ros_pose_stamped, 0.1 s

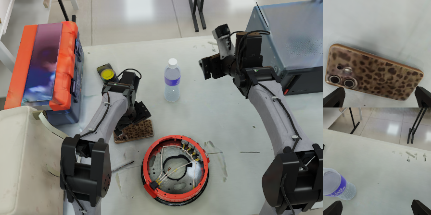R 549 -181 244, 78 25 -58, 30 -95 -1, 91. L 429 116 52, 7 -2 -100, 47 -88 5, 91. Camera 30 23 877, 49 -2 -87, -9 -100 -2
right_pose: {position: {x: 0.5485, y: -0.1810, z: 0.2442}, orientation: {x: -0.878, y: -0.131, z: -0.454, w: 0.075}}
right_gripper: {position: 0.0909}
left_pose: {position: {x: 0.4288, y: 0.1158, z: 0.0518}, orientation: {x: 0.970, y: 0.241, z: 0.033, w: 0.020}}
left_gripper: {position: 0.0912}

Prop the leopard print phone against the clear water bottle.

right_pose: {position: {x: 0.5484, y: -0.1809, z: 0.2441}, orientation: {x: -0.878, y: -0.131, z: -0.454, w: 0.075}}
right_gripper: {position: 0.0919}
left_pose: {position: {x: 0.4298, y: 0.1203, z: 0.0666}, orientation: {x: 0.875, y: 0.481, z: 0.038, w: 0.044}}
left_gripper: {position: 0.0918}
